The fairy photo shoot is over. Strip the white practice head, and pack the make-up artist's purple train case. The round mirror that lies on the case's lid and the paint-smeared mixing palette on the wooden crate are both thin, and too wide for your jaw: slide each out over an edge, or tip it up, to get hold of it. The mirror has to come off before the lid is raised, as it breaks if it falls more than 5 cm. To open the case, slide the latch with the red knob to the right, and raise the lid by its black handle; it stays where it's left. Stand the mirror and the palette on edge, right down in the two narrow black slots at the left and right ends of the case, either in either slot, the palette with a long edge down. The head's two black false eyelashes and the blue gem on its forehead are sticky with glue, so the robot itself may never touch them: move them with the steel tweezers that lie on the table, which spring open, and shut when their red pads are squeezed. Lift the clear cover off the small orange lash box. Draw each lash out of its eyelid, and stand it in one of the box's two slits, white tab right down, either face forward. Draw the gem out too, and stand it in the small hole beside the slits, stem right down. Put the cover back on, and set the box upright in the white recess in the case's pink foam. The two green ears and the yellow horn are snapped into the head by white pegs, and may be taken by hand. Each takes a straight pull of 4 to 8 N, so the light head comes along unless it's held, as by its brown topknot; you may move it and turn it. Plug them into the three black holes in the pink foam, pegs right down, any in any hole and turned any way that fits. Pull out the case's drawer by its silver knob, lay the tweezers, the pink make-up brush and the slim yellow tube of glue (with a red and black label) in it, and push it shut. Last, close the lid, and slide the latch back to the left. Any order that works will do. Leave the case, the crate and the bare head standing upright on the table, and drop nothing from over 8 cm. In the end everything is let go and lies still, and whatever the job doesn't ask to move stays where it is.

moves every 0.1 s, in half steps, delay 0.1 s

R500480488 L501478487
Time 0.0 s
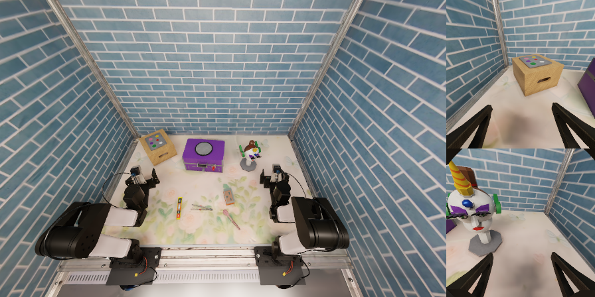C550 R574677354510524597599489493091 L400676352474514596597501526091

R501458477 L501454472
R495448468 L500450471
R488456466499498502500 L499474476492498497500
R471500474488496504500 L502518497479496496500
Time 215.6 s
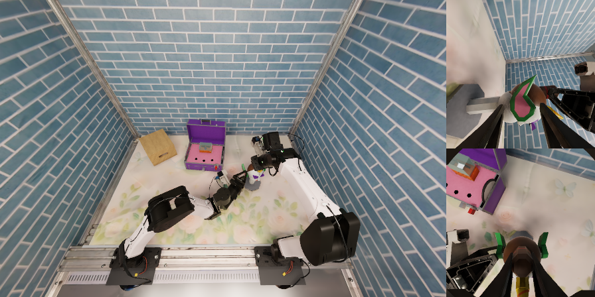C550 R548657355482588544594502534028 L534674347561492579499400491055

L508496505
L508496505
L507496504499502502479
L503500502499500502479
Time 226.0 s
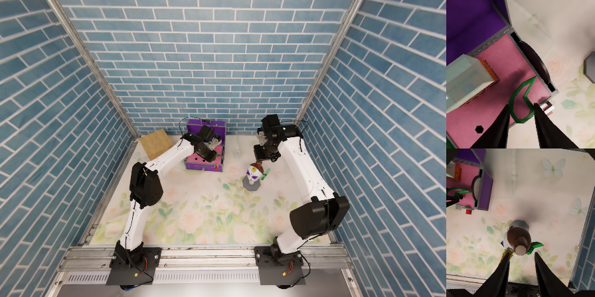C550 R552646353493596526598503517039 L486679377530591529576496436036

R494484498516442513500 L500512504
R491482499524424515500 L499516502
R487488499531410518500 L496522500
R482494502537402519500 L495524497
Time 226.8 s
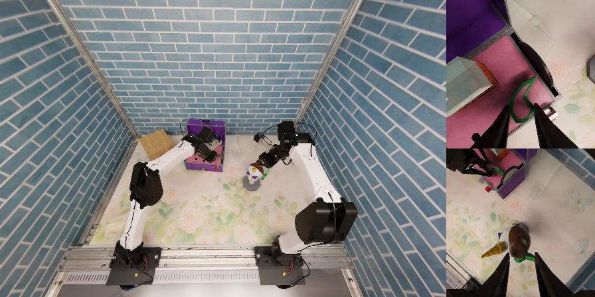C550 R553651355469591526572505569039 L487682378531590530576496435036

R485476505514486511500 L495514497
R489476502511492509500 L495514497
R492478502508494510500 L495514497
R493478500508496510500 L495514497
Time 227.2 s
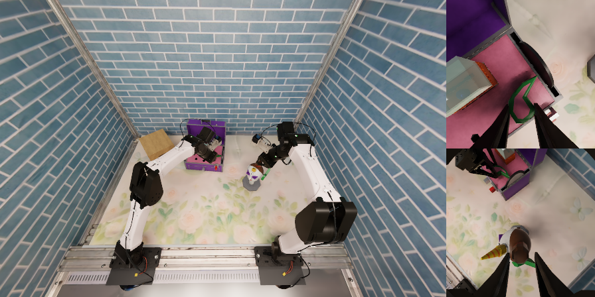C550 R551651356466590527567503574039 L487682378531590530576496435036

R493482500506498509500 L495512497
R494486501506498506500 L495512497
R496494500 L495512497
L495512497
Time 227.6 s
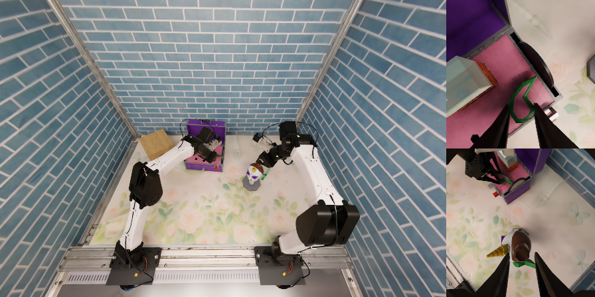C550 R550648356462588530566503575039 L487682378531590531576495435036

L495512497
L495512497
R503504499 L495512497
R503504499 L495512497
L495512497
L495512497
L495512497
R500514500 L495502497
R500524500 L497492498
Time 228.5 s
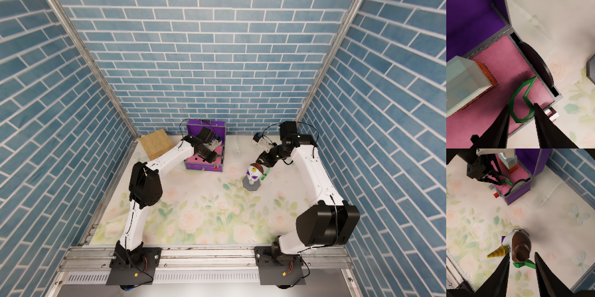C550 R550648356462587530566503575039 L487682378532590531576495435036

R500530500 L498482499499500502490
R501522503 L498476499
R501512506 L500470500
R501502506 L500470500
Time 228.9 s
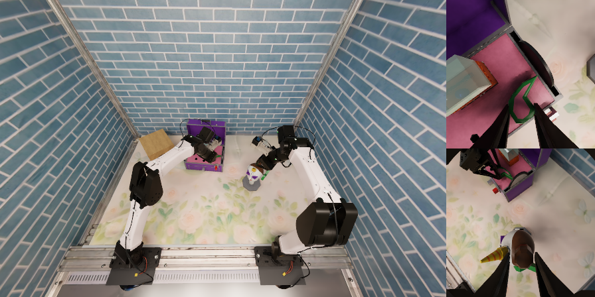C550 R550654355462588527566505575039 L487682377531590530576495435036

R501502506 L500468500
R501506506 L500468500
R501510503 L500466500
R501510503 L500464500501500498490
